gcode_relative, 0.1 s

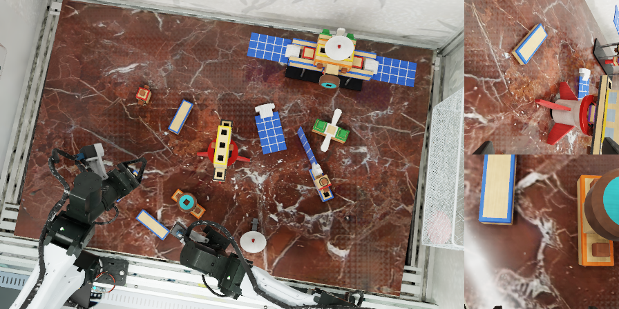R 119 29 71, 31 46 -83, 88 -47 8, 55. L 268 203 160, 72 -39 -57, 29 -58 76, 69. Camera 126 -62 1361, 17 3 -98, 15 -99 0

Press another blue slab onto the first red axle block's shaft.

T1 G91 G1 X-7.2 Y11.2 Z-6.8 A1.0 B0.0 C0.7 S54.6
T2 G91 G1 X0.0 Y0.0 Z0.0 A0.0 B0.0 C0.0 S70.0
